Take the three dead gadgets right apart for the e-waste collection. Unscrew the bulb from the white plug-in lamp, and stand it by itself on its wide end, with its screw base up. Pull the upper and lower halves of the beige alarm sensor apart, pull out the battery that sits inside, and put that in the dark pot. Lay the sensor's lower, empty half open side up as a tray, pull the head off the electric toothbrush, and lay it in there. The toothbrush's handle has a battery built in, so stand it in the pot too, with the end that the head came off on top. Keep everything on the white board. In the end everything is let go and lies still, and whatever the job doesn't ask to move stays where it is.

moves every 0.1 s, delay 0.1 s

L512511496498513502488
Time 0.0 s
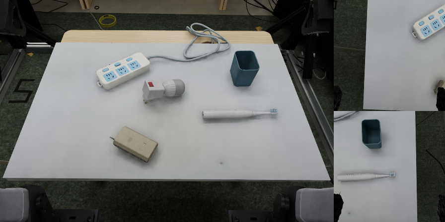C556 R572566339502588548600499498094 L424566337499589546600501501094

L525523492497526505488
L543537486495545508494
L555540484497558509500
L560541484499566510500
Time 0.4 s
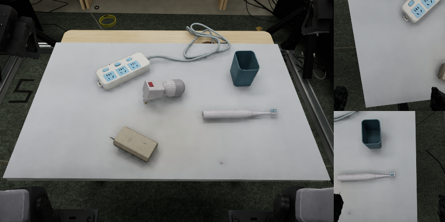C556 R572566339502588548600499498094 L432577333506593536597504475083

L562543484499570509500
L562545484499571509500
L561546484498571508500
L560548484497571508500
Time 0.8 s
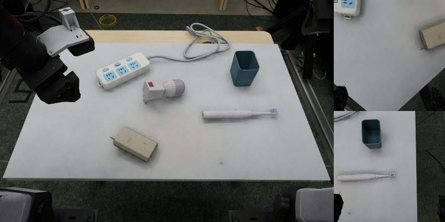C556 R572566339502588548600499498094 L450593326516596521557508418083

L559551485495570509500
L553547486495563508500
L545541488496556507500
L534532491498545505500
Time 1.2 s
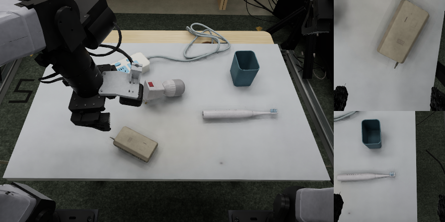C556 R572566339502588548600499498094 L471610321515599500484503401083

L526527491498538505500
L514518493498525503500
L504510495498514502500
L498504496499507502500
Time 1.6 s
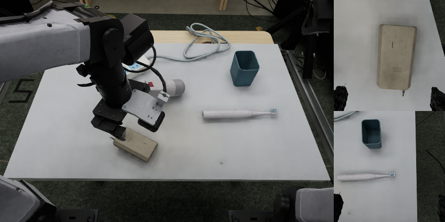C556 R572566339502588548600499498094 L478616320512599496456502410083

L497503495498504502500
L496503495498503502500
L496503494497503502500
L496503495497502502500
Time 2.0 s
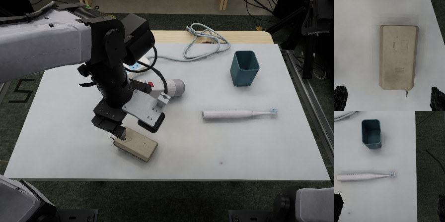C556 R572566339502588548600499498094 L478616320512599497454503411083

L497503495497501502500
L497502495497500502500
L497502495498500502500
L497501495
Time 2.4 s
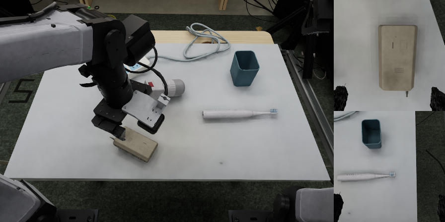C556 R572566339502588548600499498094 L478617320511599496453502412083

L497500496
L498500497
L499499498
hold
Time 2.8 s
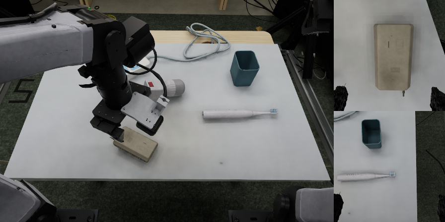C556 R572566339502588548600499498094 L477617319510599495453500412083

hold
hold
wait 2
L501513498
L501524497500499499500
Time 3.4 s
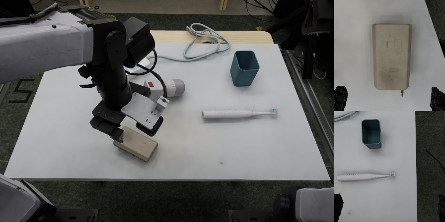C556 R572566339502588548600499498094 L476618318509599494452499412083

L502528498
L507525505503498497500
L511521510505498496500
L512519510505498496500
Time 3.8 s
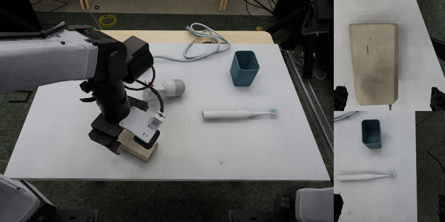C556 R572566339502588548600499498094 L475625314507599490452495412083

L511515510504498496500
L510512511504498497500
L509511510504498497500
L508512509503498497500
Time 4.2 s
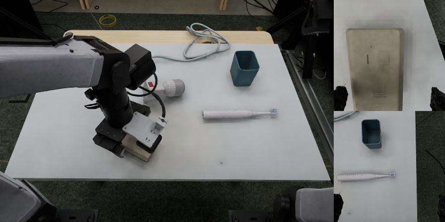C556 R572566339502588548600499498094 L476630315507599491452496412083

L507512508503498497500
L508512508503498497500
L508510508503498497500
L508507508503498497500
